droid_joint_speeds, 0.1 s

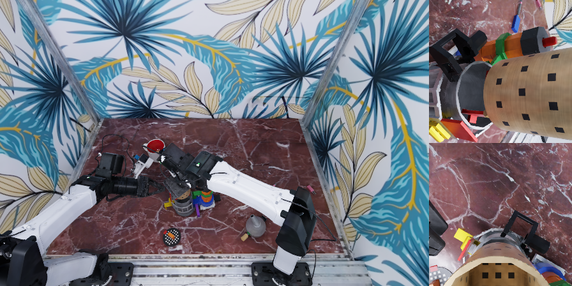R joints 58 99 95 -57 9 13, 247 44 218, 36 32 -88, 68 -74 1, 65. L joints -11 71 43 -29 55 -16, 241 116 173, 14 -86 -49, -30 -51 81, 23. Camera -109 -65 883, 62 -1 -78, 0 -100 1

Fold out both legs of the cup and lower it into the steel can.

[0.00, 0.00, -0.03, 0.01, 0.00, 0.00, 0.46, 0.00, 0.00, 0.00, 0.00, 0.00, 0.00, 0.75]
